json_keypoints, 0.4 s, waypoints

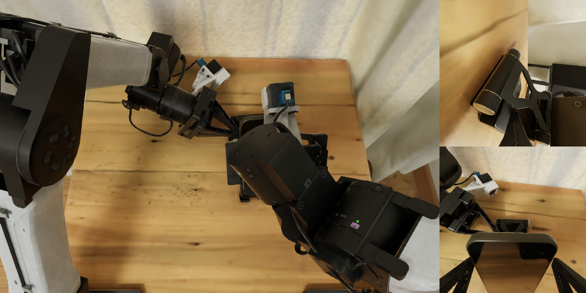R 251 -66 118, 74 7 -67, 11 -99 1, 95. L 307 -18 41, -26 -89 -36, -11 -35 93, 0. Camera 60 19 564, 38 -2 -92, 0 -100 2
{"right": {"points": [162.2, -74.6, 198.2, 244.9, -9.2, 117.1, 257.1, -123.1, 118.6]}, "left": {"points": [339.2, 89.1, 84.7, 306.4, -21.6, 50.4, 308.6, -14.6, 31.7]}}

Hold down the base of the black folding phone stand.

{"right": {"points": [161.4, -74.5, 179.0, 244.9, -8.8, 99.1, 256.7, -122.8, 99.9]}, "left": {"points": [339.2, 89.1, 84.7, 306.4, -21.6, 50.4, 308.5, -14.6, 31.7]}}
